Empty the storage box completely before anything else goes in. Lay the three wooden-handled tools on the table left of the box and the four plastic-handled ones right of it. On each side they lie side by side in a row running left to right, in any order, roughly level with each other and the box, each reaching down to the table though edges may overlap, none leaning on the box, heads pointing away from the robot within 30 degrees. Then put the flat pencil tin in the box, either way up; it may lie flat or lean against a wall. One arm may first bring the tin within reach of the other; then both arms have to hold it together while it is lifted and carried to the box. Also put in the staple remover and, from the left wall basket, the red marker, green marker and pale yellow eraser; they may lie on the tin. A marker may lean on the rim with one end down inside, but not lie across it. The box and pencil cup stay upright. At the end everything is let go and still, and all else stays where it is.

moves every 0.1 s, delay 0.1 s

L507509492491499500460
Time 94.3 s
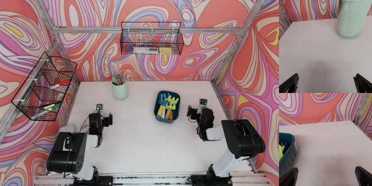C550 R595701386511534593599502488097 L440704376494542590599511501096

L514519484482498500460
L533506486479500501460
L547488493482502501477
L559473499484504500487
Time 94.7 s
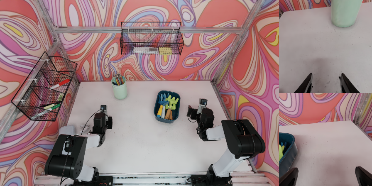C550 R595701386511534593599502488097 L448707373497555584599511496042

L563471498483504500500
L565477495481504501500
L566482494480504502500
L566494492479504503500
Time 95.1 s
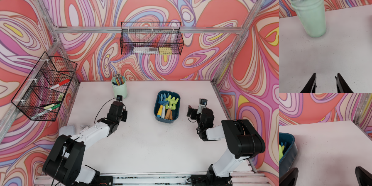C550 R595701386511534593599502488097 L474692376509562578598507483035

L565499491479503504500
L566502491480503504500
L567502493481503504500
L566505493482503505500
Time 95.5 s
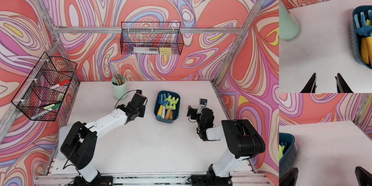C550 R595701386511534593599502488097 L501688376516574565596504472035

L566509491482504505500
L565511491483504505500
L565511492484504505500
L557508496488503503500
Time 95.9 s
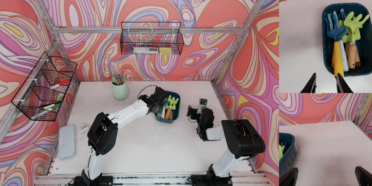C550 R595701386511534593599502488097 L528688377519582554594501465035

L548506498491503502500
L528506497493502502500
L516505498495501502500
L503507495495500503500
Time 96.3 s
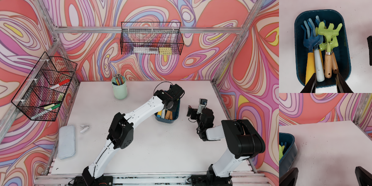C550 R595701386511534593599502488097 L546687379523584549592497461035

L498507495496499503500
L497508495496499503500
L498507496497499502500
L499506497
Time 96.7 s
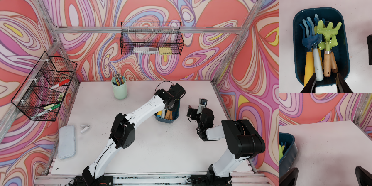C550 R595701386511534593599502488097 L546688379522585548592498461035

L499506497
L500506498
L500504498
L501502499
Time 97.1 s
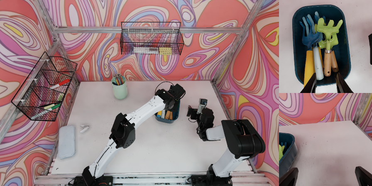C550 R595701386511534593599502488097 L546689378521586546592498462035

hold
L500498500
hold
hold
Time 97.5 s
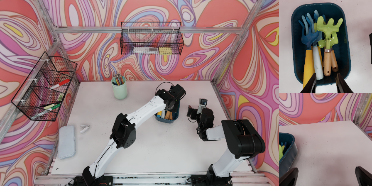C550 R595701386511534593599502488097 L546689378521586546592498462035

hold
L505507506502499499494
L510515511504499498494
L512531512503498500500
L511546511501498503500
L507549510500498504500
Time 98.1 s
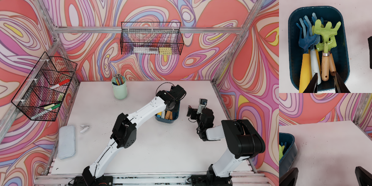C550 R595701386511534593599502488097 L549693380522585547592497462029

L504543509500498504500
L502530510501498503500
L502523512501498502500
L501517511502498502500
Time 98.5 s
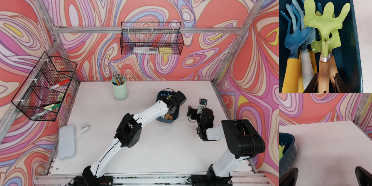C550 R595701386511534593599502488097 L550707381518587545593500462029

L501511511502498501500
L500504508
L500500509503498500500
L499499507
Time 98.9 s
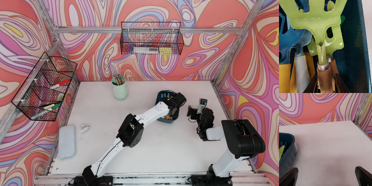C550 R595701386511534593599502488097 L551711382517588545593501463029

L499499507
L499499507
L499499506
L500499505
L500500504
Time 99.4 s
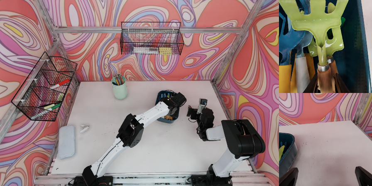C550 R595701386511534593599502488097 L551710382517587546593501463029

L500500503
hold
hold
hold
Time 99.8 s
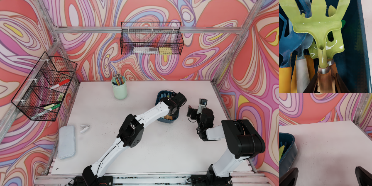C550 R595701386511534593599502488097 L551710383517587547593502464029

hold
R500500500500500500460 L499500499499500500471
R500500500500500500460 L498500500499500500471
R500500500500500500460 L499500499499501499478
R500500500500500500475 L500500499499501499478
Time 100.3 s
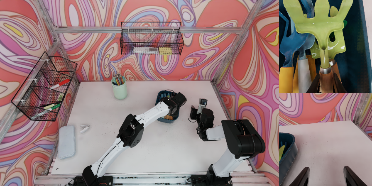C550 R595701386511534593599502488053 L551710383516587547593502464022

R500500500500500500486 L499490499500501498478
L498480500501501497490
L504460505504501493490
L509440510508501488490
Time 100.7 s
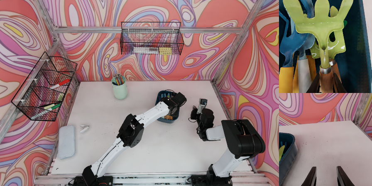C550 R595701386511534593599502488034 L551710383516587547593502464022

L490430510508499487490
L467428508506496488490
L436443503502493493490
L421456503500491494490
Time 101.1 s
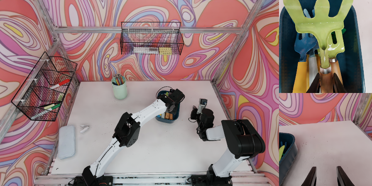C550 R595701386511534593599502488034 L545700384519585550594499467022

R497518485483505502500 L415474501498490496490
R494536470466510504500 L415487498497491498490
R476514469462512507500 L415493496496491500490
R461486473464512508500 L411498493495491502490
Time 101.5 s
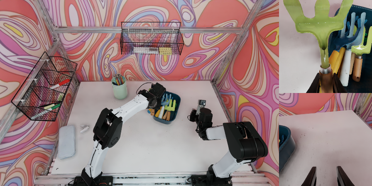C550 R593705383512550586599502485034 L519694385515586549598495479022

R448469475465512509500 L411497495496491501490
R445468472463512509500 L415494497497492499490
R442481468460512507500 L428500499499494498490
R441492466457512506500 L438510500499495498490
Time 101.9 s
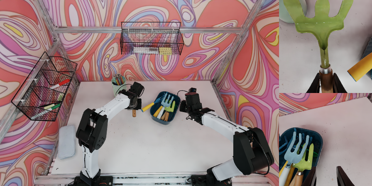C550 R571687385506569572597512481034 L488697385504590543600498495022

R441505470459511504500 L459530494496498500490
R441507473462510503500 L476544491492501501490
R449508478470508503500 L492540492492503501490
R456506483477506503500 L500538494492504501490
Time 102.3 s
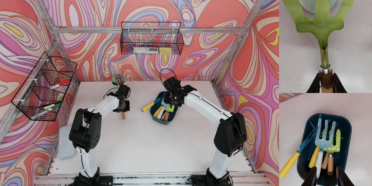C550 R546682385502588548595513472034 L472707385499592538600500503022

R476508483483505501500 L502528494494504500490
R487507486487504499500 L502518494496503500490
R497507486491503498500 L502509494498503499490
R500505488493502498500 L502505494498503499490
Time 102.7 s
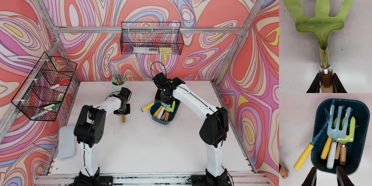C550 R536682385500593536594513467034 L472715385498594533600502502022

R501505489495501498500 L501504494498503499490
R500504491496500498500 L502504493498503499490
R500503493497500498500 L502504493498502499490
R500503494497500498500 L501504493498502499490
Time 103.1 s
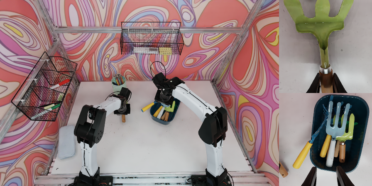C550 R536683383500594533593512466034 L472715385498594533600502501022

R500503495 L501503493
R500502497 L500502495
R500502498 L501499498
L500498499
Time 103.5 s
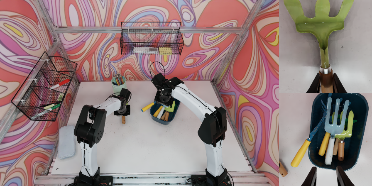C550 R536683382501595531593510466034 L472717383499595531600501500022

L500497500
L500497500
L500497500
L500497500
L500497500
L500497501
L500497501
L500497501
L500497501
L500497501
L500497501
L500497501
L500498501
L500499500
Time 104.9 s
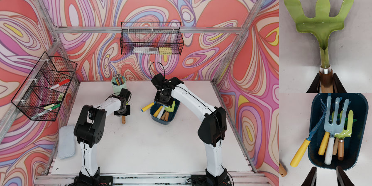C550 R536683382502595531593510466034 L472717383499595531600501499022

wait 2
R487501506505511508506 L499499500500500500514
R474502512509521517506 L499499500500500500515
R461508510510528522500 L498490495500500500513
R456514504509531524500 L497481490
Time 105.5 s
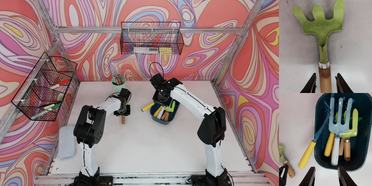C550 R532684383497593536588519457039 L472716383500595532600501499035

R456518499508529523500 L496463489502500500500
R458521496507528521500 L496450491502500499500
R468523499504522516500 L499447498503500499500
R476524503503518511500 L501448506504500499500
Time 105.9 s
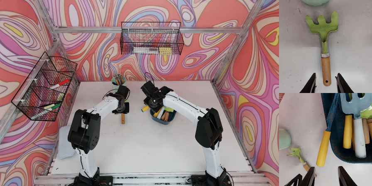C550 R517690380489590543570538439039 L472703381501593536600499499036

R489525509501513505500 L502464506
R498526510500509500500 L500480502500500500500
R503524510499506498500 L499494498
R503520511499504498500 L499500497
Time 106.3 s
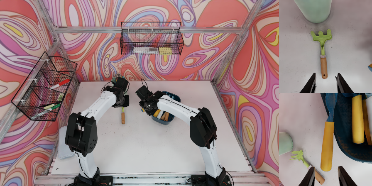C550 R511699381489589544560541432039 L473690384503591541600497499036

R503513512500503498500
R503509512501503499500
R504504509 L500498502
R506501507 L501498503
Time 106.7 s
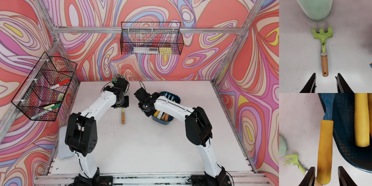C550 R510704383490590542560539430039 L472691383502592539600498499036

R506499506 L501499503
R506499506
R506499506 L500503500
R507499506 L500503500
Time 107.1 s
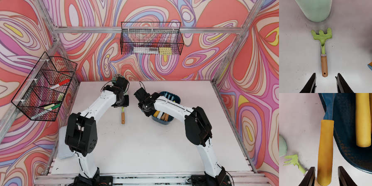C550 R510704383490590542560539430039 L473689384503592540600497499036

R506499505 L500503500
R505499504 L500503500
R503500502 L500503500
L500503500
